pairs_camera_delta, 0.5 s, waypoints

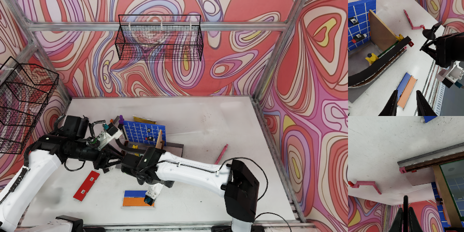R -23 213 758, 22 22 95, -87 -40 30, 6. L -196 153 713, 76 30 58, 48 35 -81, 24. Camera 872, 0 -64 -77

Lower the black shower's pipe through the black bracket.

R: position x=-35 y=+43 z=-25 rotation rx=-0.5 ry=-5.3 rz=-24.7 grip=-6 | L: position x=+43 y=+13 z=-35 rotation rx=+14.2 ry=+23.5 rz=+4.9 grip=-1
